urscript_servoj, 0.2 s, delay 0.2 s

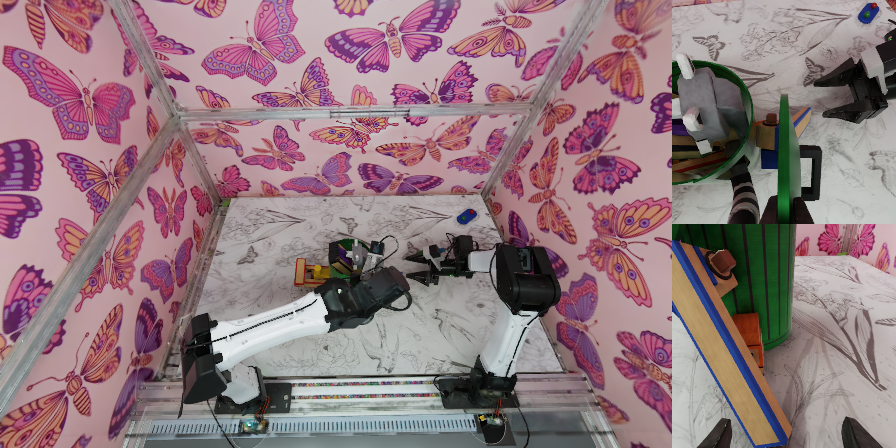R joints -5 117 57 -12 -78 -73, 361 -174 64, 16 97 -19, 99 -16 1, 62. L joints -68 87 79 -42 -32 -40, 230 -31 236, 69 -31 -65, -32 -94 11, 9. Camera -105 73 888, 62 0 -78, -2 -100 -1
servoj([-0.0924, 2.0355, 0.9869, -0.2078, -1.3602, -1.2742]) # right
rq_move(86) # right
servoj([-1.1871, 1.5225, 1.3760, -0.7288, -0.5586, -0.7019]) # left
rq_move(231) # left

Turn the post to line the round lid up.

servoj([-0.0808, 1.8921, 1.0408, -0.2589, -1.0663, -0.9626]) # right
rq_move(88) # right
servoj([-1.2033, 1.5350, 1.3886, -0.7383, -0.5757, -0.7207]) # left
rq_move(255) # left
